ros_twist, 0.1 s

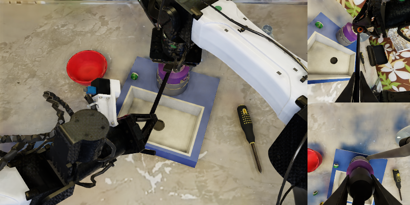R 419 -50 150, 37 -4 -93, -11 -99 0, 46. L 260 5 151, 62 -68 -39, -18 -61 77, 10. Camera 4 0 696, 48 0 -88, 0 -100 0

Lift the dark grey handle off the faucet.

right_twist: {linear: {x: 0.000, y: 0.000, z: 0.000}, angular: {x: 0.00, y: 0.00, z: 0.00}}
right_gripper: {position: 0.001}
left_twist: {linear: {x: 0.000, y: 0.000, z: 0.000}, angular: {x: 0.00, y: 0.00, z: 0.00}}
left_gripper: {position: 0.000}
